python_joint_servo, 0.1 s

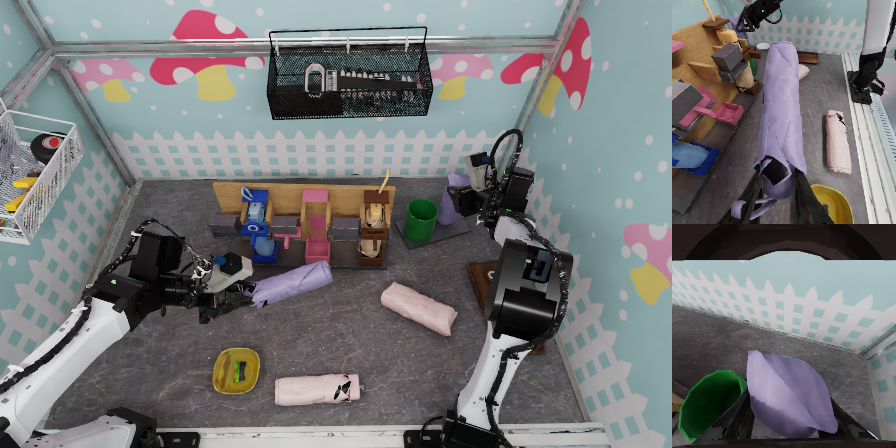R joints -19 117 83 4 -35 -18, 564 -392 150, 85 31 -42, 35 -94 0, 55. L joints -18 67 51 -34 45 42, 242 99 196, 20 -81 -54, -97 -23 -1, 29. Camera -116 -70 882, 61 0 -79, -1 -100 0
right.servo_j([-0.328, 2.042, 1.453, 0.069, -0.611, -0.320])
right.gripper.move(0.055)
left.servo_j([-0.319, 1.174, 0.893, -0.597, 0.789, 0.729])
left.gripper.move(0.029)

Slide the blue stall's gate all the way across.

right.servo_j([-0.321, 2.065, 1.439, 0.111, -0.602, -0.318])
right.gripper.move(0.017)
left.gripper.move(0.000)
